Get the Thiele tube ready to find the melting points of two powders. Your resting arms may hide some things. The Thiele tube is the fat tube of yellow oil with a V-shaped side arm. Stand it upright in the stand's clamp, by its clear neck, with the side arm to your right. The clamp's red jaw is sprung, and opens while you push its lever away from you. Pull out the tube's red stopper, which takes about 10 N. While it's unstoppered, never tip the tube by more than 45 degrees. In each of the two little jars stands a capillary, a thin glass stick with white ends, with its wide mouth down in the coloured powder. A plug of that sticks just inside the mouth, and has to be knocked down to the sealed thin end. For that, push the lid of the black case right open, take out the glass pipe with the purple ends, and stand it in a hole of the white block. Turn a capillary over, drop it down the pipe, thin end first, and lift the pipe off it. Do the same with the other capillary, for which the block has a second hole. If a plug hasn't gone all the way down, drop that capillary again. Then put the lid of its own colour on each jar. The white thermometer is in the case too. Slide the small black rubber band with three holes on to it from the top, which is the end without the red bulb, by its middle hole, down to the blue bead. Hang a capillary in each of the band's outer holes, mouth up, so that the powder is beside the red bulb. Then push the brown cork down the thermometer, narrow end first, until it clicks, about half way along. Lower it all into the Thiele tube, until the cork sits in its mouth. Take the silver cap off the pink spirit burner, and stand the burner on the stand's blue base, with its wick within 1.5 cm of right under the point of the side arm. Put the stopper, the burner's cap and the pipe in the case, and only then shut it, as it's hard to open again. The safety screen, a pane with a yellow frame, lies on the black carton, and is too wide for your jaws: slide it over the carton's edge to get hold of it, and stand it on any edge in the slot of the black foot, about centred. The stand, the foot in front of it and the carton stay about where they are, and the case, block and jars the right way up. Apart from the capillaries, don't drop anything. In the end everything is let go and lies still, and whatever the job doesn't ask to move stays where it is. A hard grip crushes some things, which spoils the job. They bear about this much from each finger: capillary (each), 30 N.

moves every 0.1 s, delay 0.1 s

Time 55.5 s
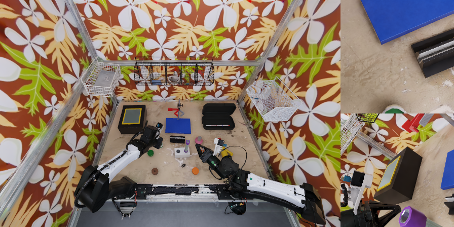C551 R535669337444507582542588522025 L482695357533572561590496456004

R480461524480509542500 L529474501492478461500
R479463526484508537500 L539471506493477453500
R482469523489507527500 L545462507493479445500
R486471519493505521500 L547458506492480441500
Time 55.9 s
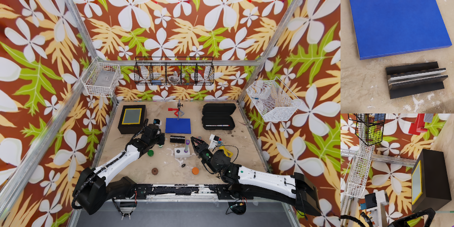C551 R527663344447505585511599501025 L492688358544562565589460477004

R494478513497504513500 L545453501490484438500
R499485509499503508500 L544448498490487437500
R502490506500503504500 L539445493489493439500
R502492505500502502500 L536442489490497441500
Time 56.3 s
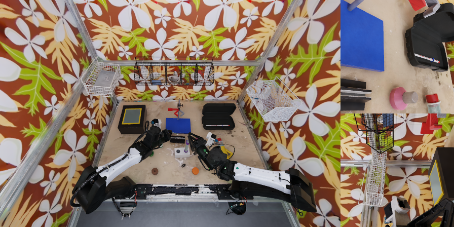C551 R525659346449502586501600498025 L505677358562539568557418496004

R502493505 L529444487492501448500
R501494505 L523449485494503454500
R501495504 L516458487497504465500
R500498502 L512466488499505473500
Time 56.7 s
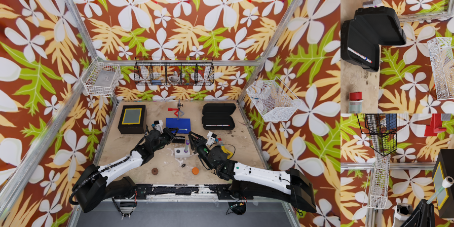C551 R525657347450500587499600499025 L512664355573514567516401502004

L508477491500504483500
R500503500 L505487493500503490500
R500503500 L504495495500503495500
R500502500 L503499496500502497500
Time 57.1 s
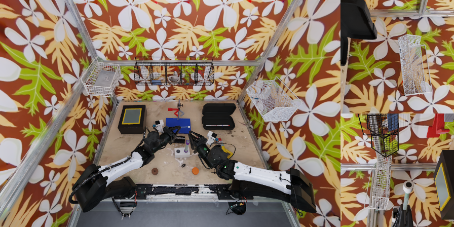C551 R526657347450501587499600499025 L514658353575504566504400502004

L502500496500502498500
L502502496
L502502497
L502501498
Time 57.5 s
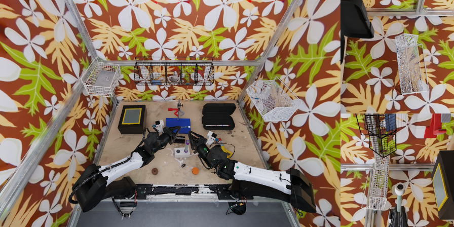C551 R526658347450502587500600498025 L514658353575503566502400502004

L502500498
hold
hold
hold
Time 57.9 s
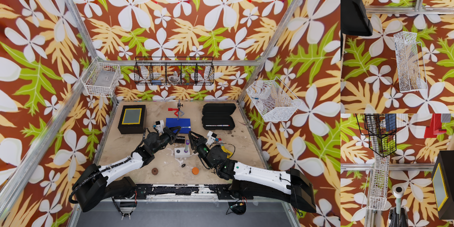C551 R526658347450502587500600498025 L514657352576502565501400501004

L500502501
hold
hold
hold
hold
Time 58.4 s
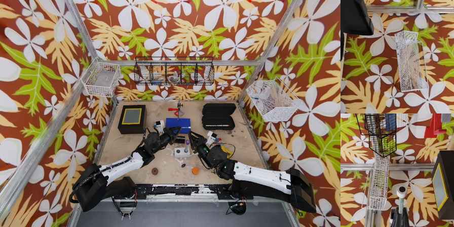C551 R526658347450502587500600498025 L515658352576502564502400502004

R497500507
R494500513
R491501517501499500500
R489500515501497501500
R488497512502497502500
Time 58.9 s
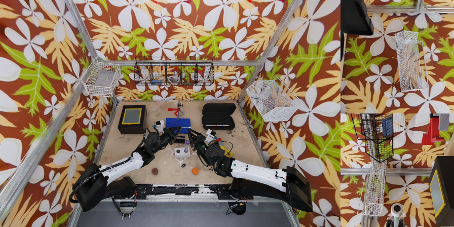C551 R525660353452504588502600497025 L515658352576502564502400502004

R488494510502497503500
R488493509502497503500
R490494510502498503500
R492495506502498503500
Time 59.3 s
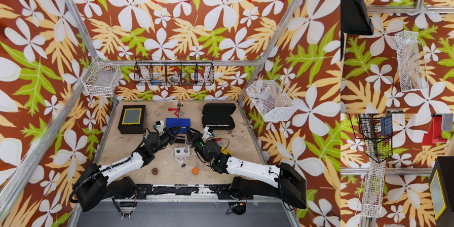C551 R522659356451503587502600498025 L515658352576502564502400502004

R494496502501498502500
R496496499501498502500
R497496499
R498497499
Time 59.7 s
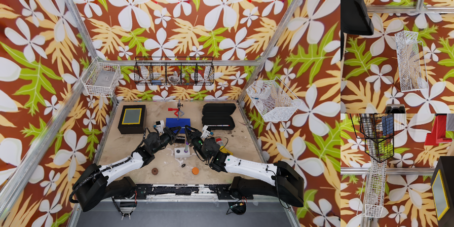C551 R521659357451502587501600498025 L515658352576502564502400502004

R498498499
R498498499
hold
hold
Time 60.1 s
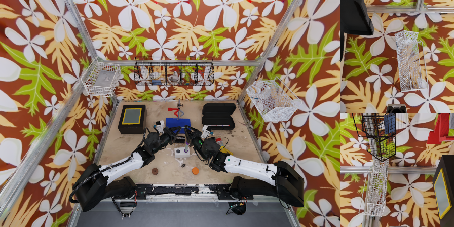C551 R521658357450501587500600499025 L515658352576502564502400502004

hold
hold
hold
hold
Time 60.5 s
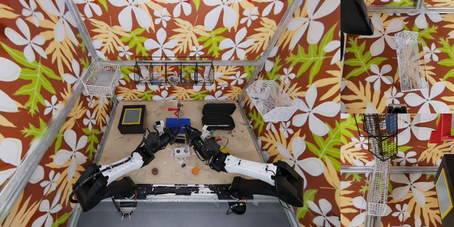C551 R520658357450501586500600499025 L515658352576502564502400502004

R500501500500500500480
R500501500500500500480
R500501500500500500492
hold
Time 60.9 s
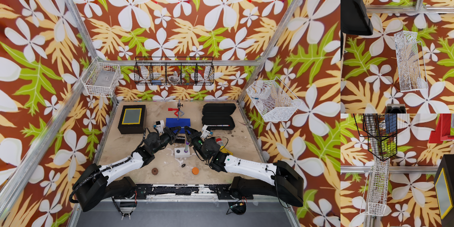C551 R520658357450501586500600499003 L515658352576502564501400502004

hold
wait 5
L500501500500500500519
L500501500500500500519
L500501500500500500511
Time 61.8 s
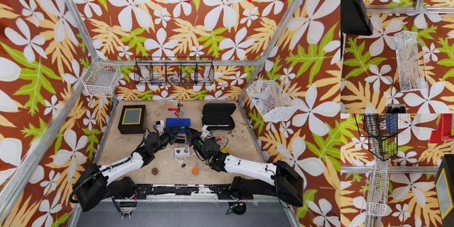C551 R520657357450500586499600499003 L515658352576502565501400502022

R501503500
R501503500
R500503500
R501503500
R501503500
R496503497502497495500 L491501487505503504500
R492502495505494491500 L483501474510506508500
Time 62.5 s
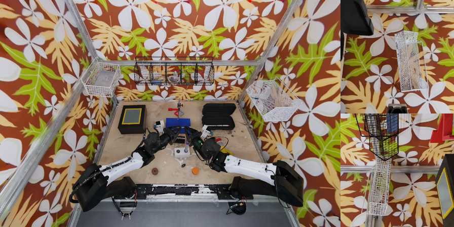C551 R520658357449500586499600500003 L515659352577503564503400501022

R491500491511489481500 L479504463522511514500
R491498487516485473500 L479505460531514519500
R497496486521483463500 L482517464540514524505
R502493484525482457500 L485525465545515528505
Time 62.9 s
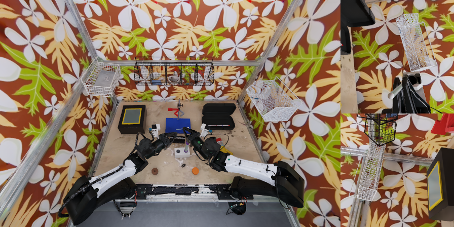C551 R518658355440503580520597512003 L507662340583500556516404477024

R504493485527481453500 L490527471550515529508
R503493485528480450500 L494521476554515528506
R503494486528480449500 L501517485556515528509
R505497486527481448500 L506518490557514528506
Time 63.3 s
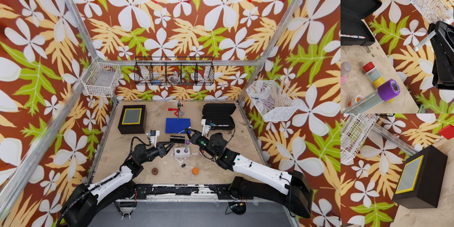C551 R519654352431513571554574540003 L503674333590505544535431436035

R507503487525482448500 L513519498553513527500
R509507487523482448500 L518519503549513525500
R509513487519484452500 L522515508541512521500
R509517487515485457500 L526507511536511517500
